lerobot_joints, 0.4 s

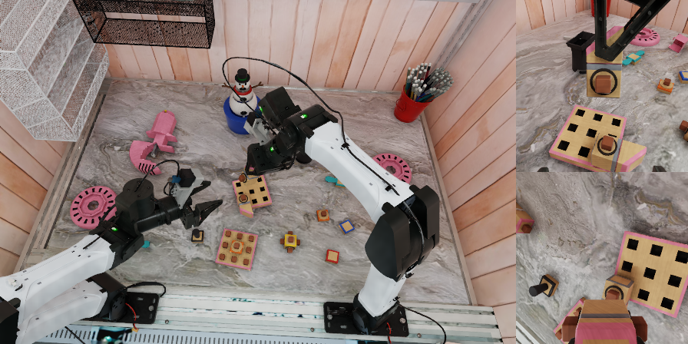R joints 35 104 97 -62 -20 12, 307 -16 181, 7 47 -88, 47 -79 -39, 30. L joints -29 58 18 24 27 4, 245 83 159, 53 -80 -27, -83 -56 5, 57. Camera -91 -30 853, 50 1 -86, 4 -100 2
{"right_j1.pos": 35.4, "right_j2.pos": 104.1, "right_j3.pos": 96.5, "right_j4.pos": -61.7, "right_j5.pos": -20.2, "right_j6.pos": 11.9, "right_grip.pos": 33, "left_j1.pos": -28.5, "left_j2.pos": 58.3, "left_j3.pos": 17.8, "left_j4.pos": 23.7, "left_j5.pos": 26.7, "left_j6.pos": 4.5, "left_grip.pos": 63}

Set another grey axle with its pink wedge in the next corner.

{"right_j1.pos": 35.8, "right_j2.pos": 103.9, "right_j3.pos": 97.2, "right_j4.pos": -61.7, "right_j5.pos": -21.9, "right_j6.pos": 11.2, "right_grip.pos": 21, "left_j1.pos": -29.2, "left_j2.pos": 58.1, "left_j3.pos": 18.8, "left_j4.pos": 25.7, "left_j5.pos": 26.0, "left_j6.pos": 4.6, "left_grip.pos": 63}
